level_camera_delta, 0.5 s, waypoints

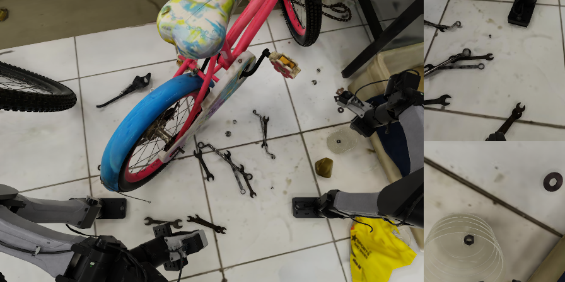R 492 764 226, 4 100 8, 72 -8 69, 20. L -37 631 -99, 73 63 27, 34 1 -94, 0. Camera 874, 1 98 21, 100 -1 0

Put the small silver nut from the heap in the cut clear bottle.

R465513697504542512499 L500500500
